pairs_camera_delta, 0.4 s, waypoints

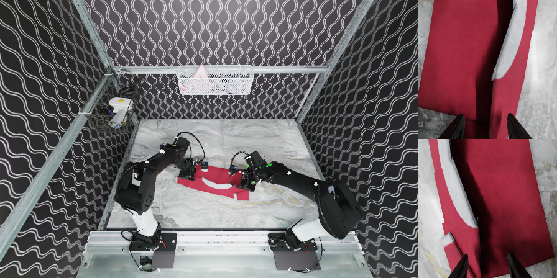R 166 224 883, -36 43 83, 40 -73 56, 42. L -77 189 910, 42 57 71, -4 79 -61, 42. Camera 895, 0 -62 -78

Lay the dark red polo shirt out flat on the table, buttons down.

R: position x=-4 y=+8 z=-1 rotation rx=-1.3 ry=-0.8 rz=-0.9 grip=-1 | L: position x=+1 y=+6 z=+1 rotation rx=-1.4 ry=+0.6 rz=+0.5 grip=-1
